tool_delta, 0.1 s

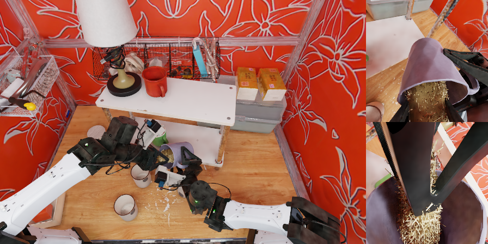R -20 638 380, -36 -3 93, 46 -88 14, 78. L -75 616 365, 72 64 26, 60 -38 -71, 41. Camera 882, -1 76 64, 100 1 0

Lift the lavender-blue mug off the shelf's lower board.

R501500501500500500489 L496490497494497445490
